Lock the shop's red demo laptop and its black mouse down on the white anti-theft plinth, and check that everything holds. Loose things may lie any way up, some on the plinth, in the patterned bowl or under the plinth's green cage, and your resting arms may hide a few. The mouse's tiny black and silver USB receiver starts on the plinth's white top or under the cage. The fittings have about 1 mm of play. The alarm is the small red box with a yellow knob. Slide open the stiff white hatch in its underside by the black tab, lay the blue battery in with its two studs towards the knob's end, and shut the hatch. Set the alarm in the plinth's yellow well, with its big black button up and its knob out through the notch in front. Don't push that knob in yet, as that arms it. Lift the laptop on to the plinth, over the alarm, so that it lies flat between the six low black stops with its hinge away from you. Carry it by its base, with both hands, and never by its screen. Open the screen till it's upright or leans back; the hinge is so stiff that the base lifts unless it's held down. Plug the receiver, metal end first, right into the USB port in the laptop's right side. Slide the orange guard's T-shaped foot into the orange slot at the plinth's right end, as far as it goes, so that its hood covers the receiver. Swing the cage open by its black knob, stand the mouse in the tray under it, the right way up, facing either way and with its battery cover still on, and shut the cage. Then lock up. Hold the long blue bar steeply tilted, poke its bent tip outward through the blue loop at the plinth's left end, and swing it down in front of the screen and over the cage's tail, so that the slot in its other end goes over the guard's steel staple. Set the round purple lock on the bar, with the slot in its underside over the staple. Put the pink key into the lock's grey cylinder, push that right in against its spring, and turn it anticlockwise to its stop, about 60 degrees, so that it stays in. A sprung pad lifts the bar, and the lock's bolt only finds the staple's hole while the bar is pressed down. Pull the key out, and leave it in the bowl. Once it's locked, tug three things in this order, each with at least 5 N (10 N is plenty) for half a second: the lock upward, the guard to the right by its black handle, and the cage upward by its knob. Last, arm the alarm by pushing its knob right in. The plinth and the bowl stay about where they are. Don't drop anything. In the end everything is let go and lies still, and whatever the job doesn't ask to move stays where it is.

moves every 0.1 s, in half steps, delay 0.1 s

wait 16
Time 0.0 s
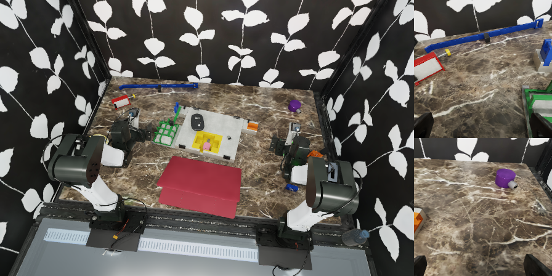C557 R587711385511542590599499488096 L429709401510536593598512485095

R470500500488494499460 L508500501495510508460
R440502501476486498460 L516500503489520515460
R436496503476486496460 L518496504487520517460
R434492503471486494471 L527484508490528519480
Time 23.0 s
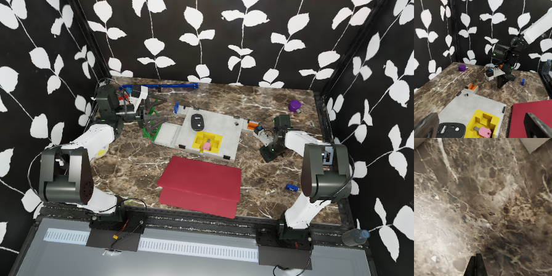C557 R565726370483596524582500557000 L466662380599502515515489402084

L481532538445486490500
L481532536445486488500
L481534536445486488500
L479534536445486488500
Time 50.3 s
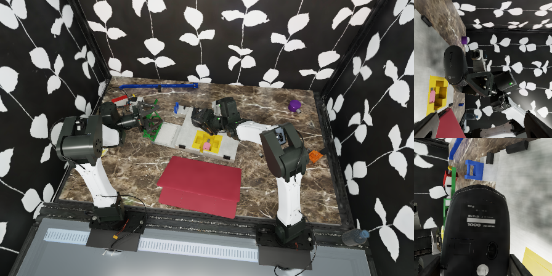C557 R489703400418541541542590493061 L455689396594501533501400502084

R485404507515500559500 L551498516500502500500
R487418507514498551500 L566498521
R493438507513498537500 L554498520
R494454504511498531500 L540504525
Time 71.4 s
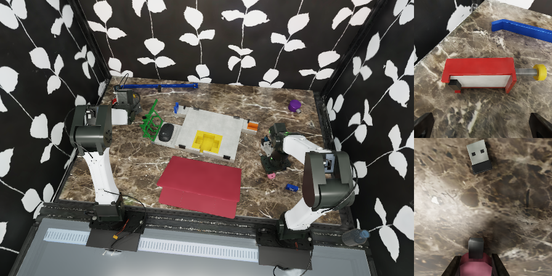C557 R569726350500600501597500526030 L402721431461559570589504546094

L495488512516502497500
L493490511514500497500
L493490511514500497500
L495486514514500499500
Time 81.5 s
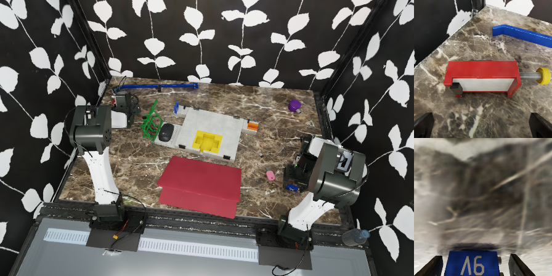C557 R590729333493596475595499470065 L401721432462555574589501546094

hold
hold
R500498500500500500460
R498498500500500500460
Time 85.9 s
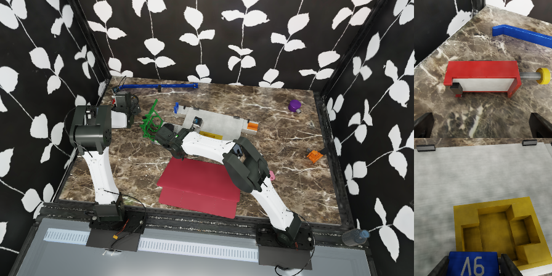C557 R490714382532566568590500457048 L401721432462555574589501546094

R473484532529506486490
R482490528525506486490
R486496525523506488490
R488498521521504488490
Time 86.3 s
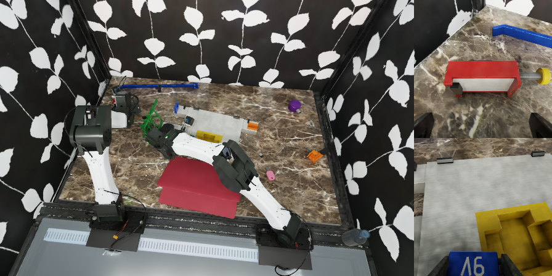C557 R485715386536560572590500455048 L401721432462555574589501546094

R489496517521504490490
R489494517519504492490
R487492517519502492490
R487492517519502492490
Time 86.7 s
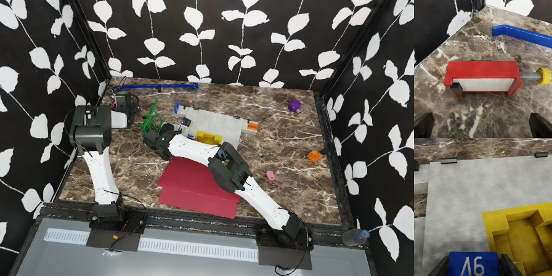C557 R483717387538557573589499455048 L401721432462555574589501546094

R489494515519502492490
R493490513517502493490
R497488510516502495490
R499484510514502495490
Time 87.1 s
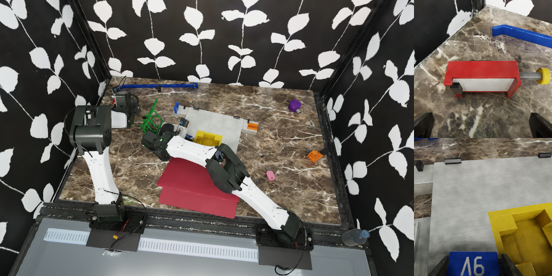C557 R482718388538555574589499455048 L401721432462555574589501546094

R499484510514502495490
R499484510514502495490
R499486510514502495490
R501490508512502495490
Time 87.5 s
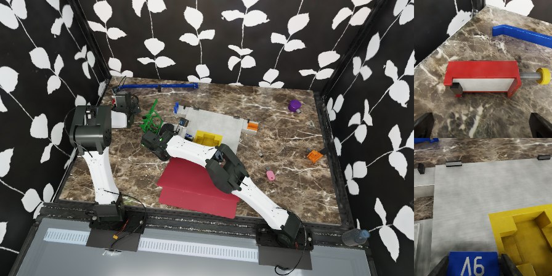C557 R481717388539553575589499454048 L401721432462555574589501546094

R500492506510502497490
R500492504506500500490
R498494502
hold
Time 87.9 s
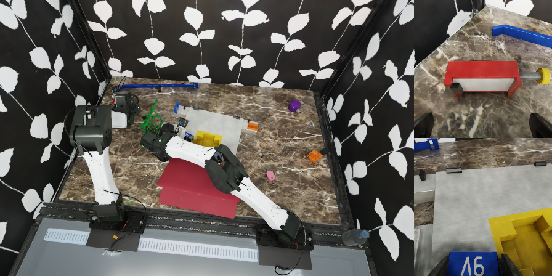C557 R481717389540549577589500454048 L401721432462555574589501546094

hold
hold
hold
hold
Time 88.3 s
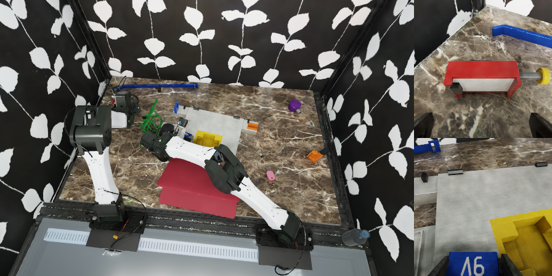C557 R481717389540549577589501454048 L401721432462555574589501546094

hold
R500496500
R500496500
R500494500
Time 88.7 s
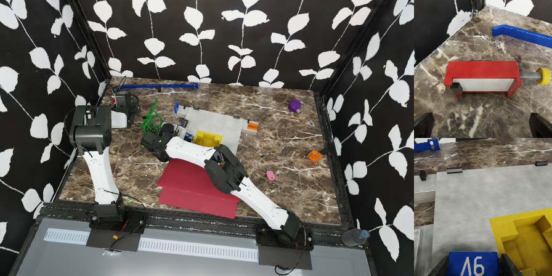C557 R481717389540549577589500454048 L401721432462555574589501546094

R500494500
R498492500
R498492500
R498492500
R498498500
R498504500
R498506500
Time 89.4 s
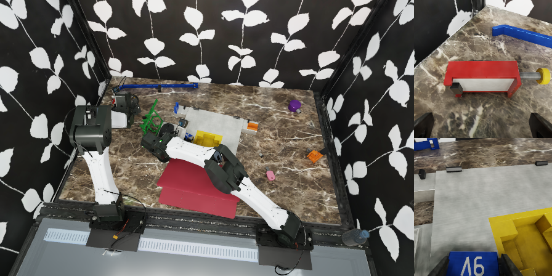C557 R481718389540549577589500454048 L401721432462555574589501546094

R498512498
R498516498
R498516498498500500490
R500512498
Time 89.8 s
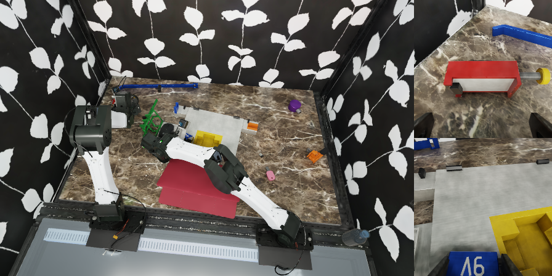C557 R481719389540549577589500454048 L401721432462555574589501546094

R500512498
R498512498
R498512498
R498512498
R500510498
R500510498
R498510498
R500510498
R500508500
R500508500
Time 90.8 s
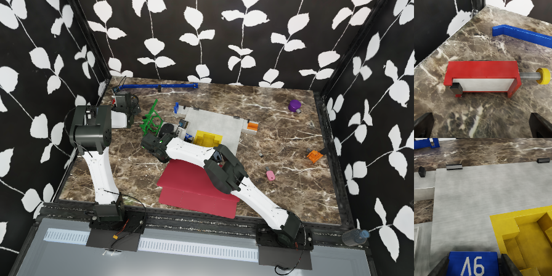C557 R481719389540550577589500454048 L401721432462555574589501546094

R500508500
R500508500
R500508500
R502508500
R502506500
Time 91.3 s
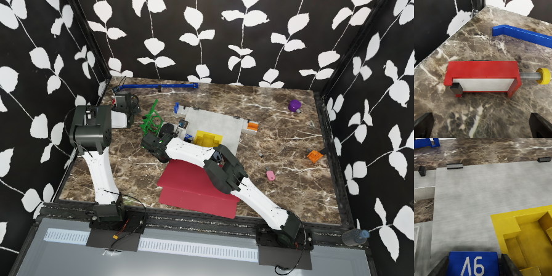C557 R481720389540550577589500454048 L401721432462555574589501546094

hold
hold
hold
R500500500500500500514
R500500500500500500511
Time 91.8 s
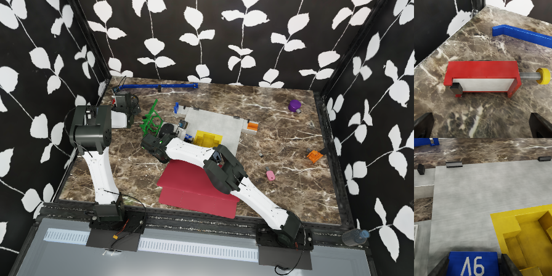C557 R481720389540550577589500454048 L401721432462555574589501546094

R500500500500500500510
hold
hold
hold
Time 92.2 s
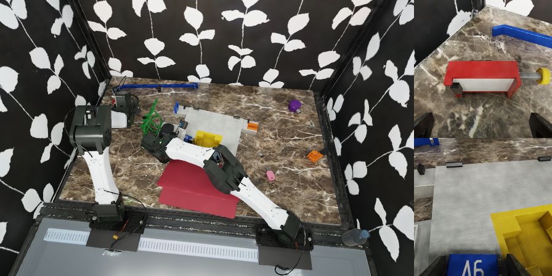C557 R481720389540550577589500454059 L401721432462555574589501546094

R497472492498496504514
R495442484497494506514
R494424480497492508508
R494414478494482521500
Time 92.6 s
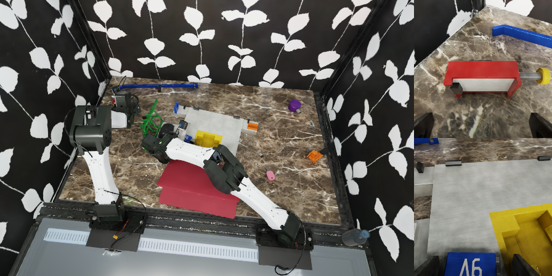C557 R481719388539551577589499455072 L401721432462555574589501546094

R498414478493474531500
R494424480491468541500
R479432490494464549500
R471442494494462553500
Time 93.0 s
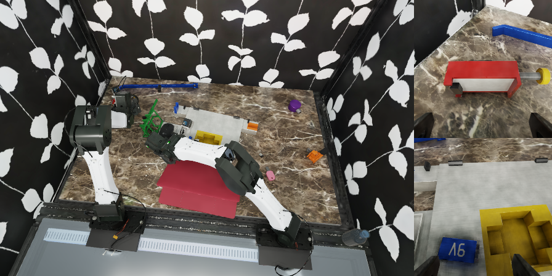C557 R484710381524560576594506467072 L401721432462555574589501546094

R474450496494460551500
R473448494494460551500
R471442492494458553500
R467436491494458555500
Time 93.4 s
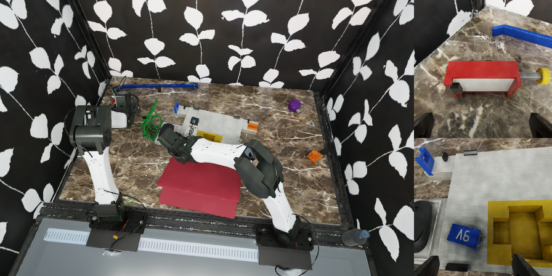C557 R484709378500568573596521481072 L401721432462555574589501546094

R469434489494458555500
R469434487496458552500
R470436482496456552500
R472436480496456552500
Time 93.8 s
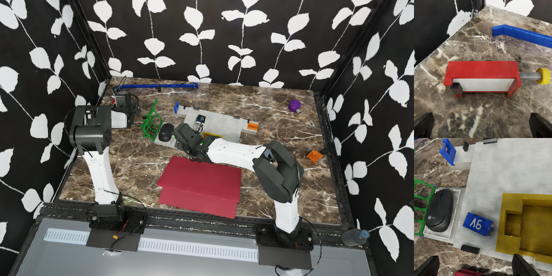C557 R484705376474571566592540493072 L401721432462555574589501546094

R472432480496454552500
R472428478498454554500
R472426476498454554500
R474426472498454554500
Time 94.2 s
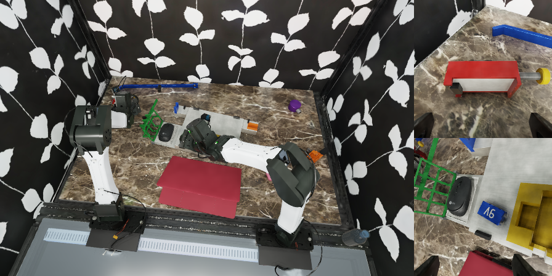C557 R483702373450568554582557503072 L401721432462555574589501546094

R473424470500454554500
R477422468500454554500
R479420466500452554500
R479416466503452556500 L493508513
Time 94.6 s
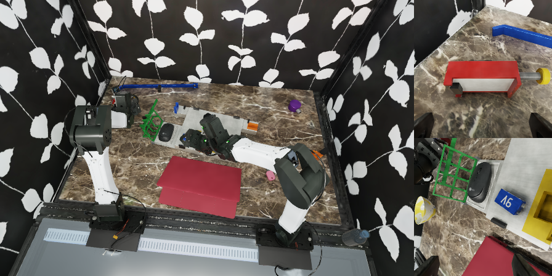C557 R483699370430560539568573510072 L401721432462555574589501546094

R481416465503452556500 L486516525
R485416461503452556500 L481524538
R487416459503452556500 L477546540
R489420459502454554500 L481566532494502499500
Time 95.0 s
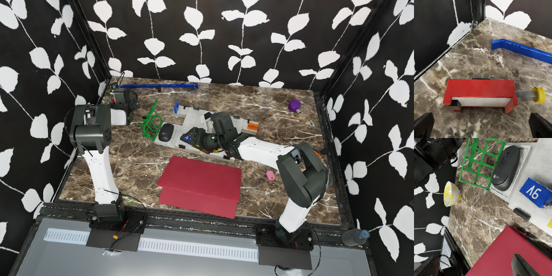C557 R482694367413545522548586515072 L398718438460552576588499547094

R491428459502456550500 L484568527492502499500
R493440464503462542500 L490556523494504499500
R497452464501464538500 L494542521496504498500
R499456466501466536500 L495538514496504500500
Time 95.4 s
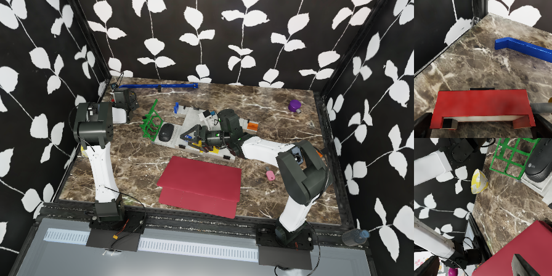C557 R481688364404528507529594517072 L396723442460553575588499547094

R501458468501468536500 L497538510496504500500
R504458470503470536500 L499540506494504500500
R506456469503470534500 L498538502494504499500
R507454469505470534500 L498536502494504499500
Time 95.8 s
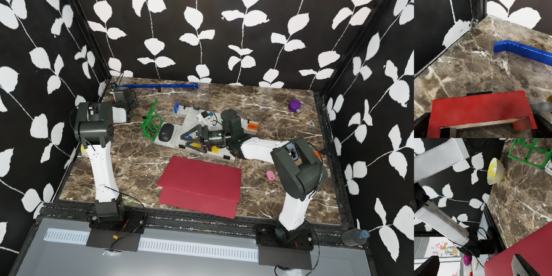C557 R480686361401515496515598514072 L396724443460552575588499547094

R510456471506474530500 L498536502494504499500
R510464475508480521500 L500536502494504499500
R510470479509486515500 L500532498494502499500
R511474483511490511500 L502522498
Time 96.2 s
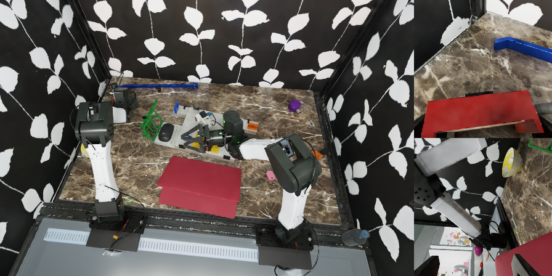C557 R480682359401506488505599513072 L395727443461554575589500546094

R511480485511492509500 L502506500
R511486487511494507500
R509488489511494507500
R505488494508496505500
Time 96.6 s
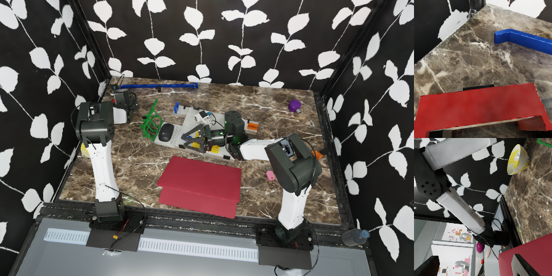C557 R481681358401504485502599515072 L396728443462555575589500546094

R504488496506498503500
R502494498
hold
hold
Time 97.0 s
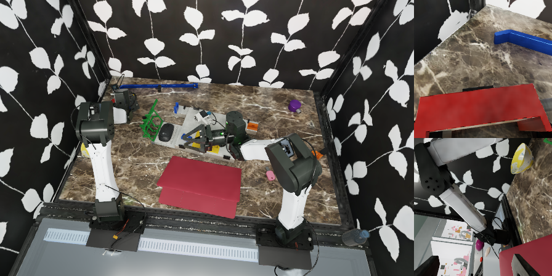C557 R481681358401503484500599517072 L396728443462554575589500546094

R500496502
R500496502
R500496502
R500496500
R500496500
R500496500
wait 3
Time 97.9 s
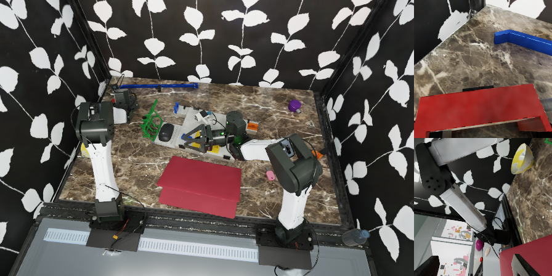C557 R481680358401503484500598518072 L396728443462554575589500546094

hold
hold
L500502500500496500500
L502502504500494500500
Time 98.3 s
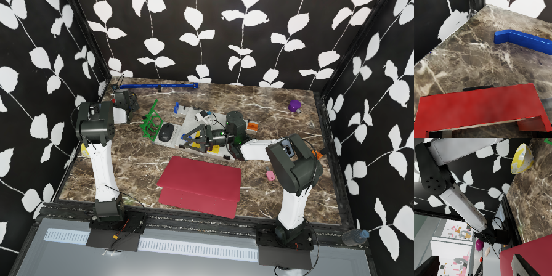C557 R481680357401503484500598518072 L396728443462555574589500546094

L500502504500490500500
L500504502500486500500
L504508500498484500500
L504510498498484500500
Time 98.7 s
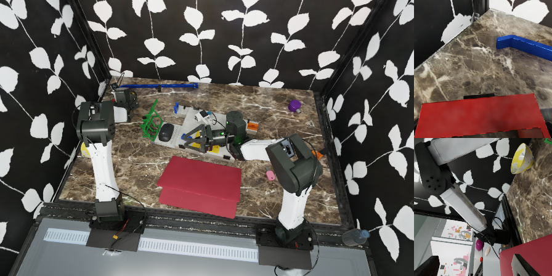C557 R481680357401503484500598518072 L395727444458554573587500550094

L500510498498484500500
L498510496498482500500
L496510496498486498500
L498510494498490498500
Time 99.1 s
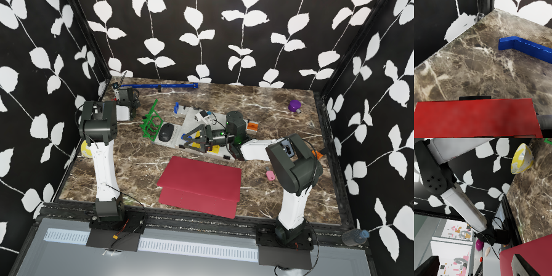C557 R481680357401503484500598518072 L395727445453554570583500556094

L500508494498494500500
L500508494
L500508496
L502506498
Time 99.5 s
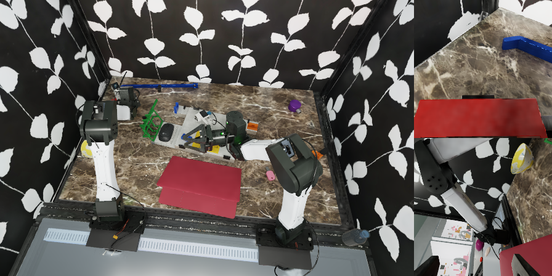C557 R481680357401503484500598518072 L395728444452554569582500557094

L502504498
hold
hold
hold
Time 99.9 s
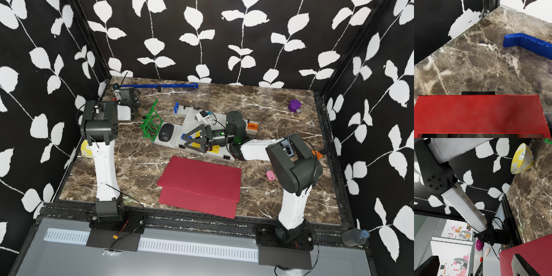C557 R481680357401503484500598518072 L395729444451554568582501558094

hold
L500500500500500500460
L500500500500500500460
L500500500500500500460
L500500500500500500460
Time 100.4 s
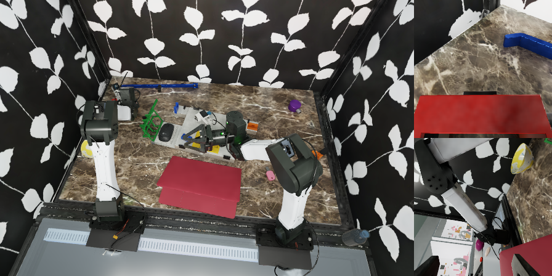C557 R481680357401503484500598518072 L395729444451554568582501558078

L500500500500500500460
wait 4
L506470496500504500490
L509440489502508500490
L515416485502512500490
L531406465502526502490
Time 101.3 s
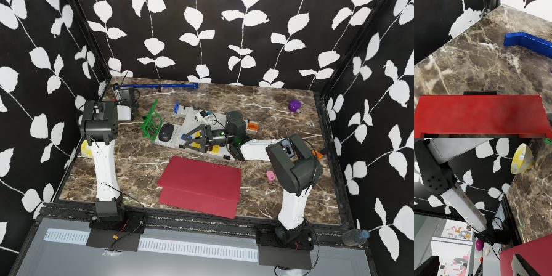C557 R481680357401503484500598518072 L396728442452556567582502557078

L547402456508538503490
L545418462510538503490
L551428466512542505490
L557428465514548505490
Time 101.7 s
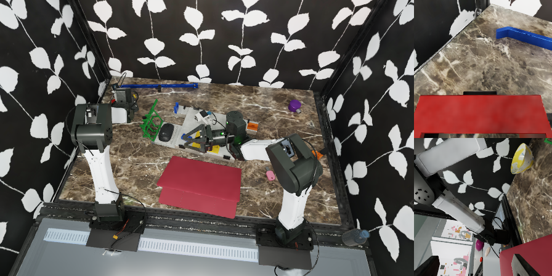C557 R481680357401503484500598518072 L400720434461558572589503545078

L550432470514542505490
L554418471518546504490
L556412469522548504490
L548424472518542504490
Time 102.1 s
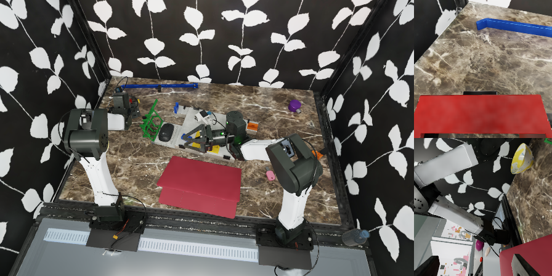C557 R481680357401503484500598518072 L407717425475558578596504527078

L552424468518544504490
L555422465518548504490
L549434464516542503490
L553430460518546503490
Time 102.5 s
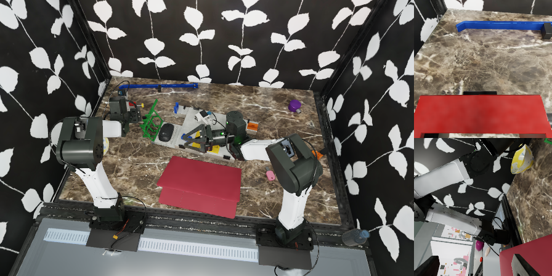C557 R481680357401503484500598518072 L414711418490556582599505509078

L558432455516550505490
L551444458514542505490
L552440454514546505490
L556444445512548503490
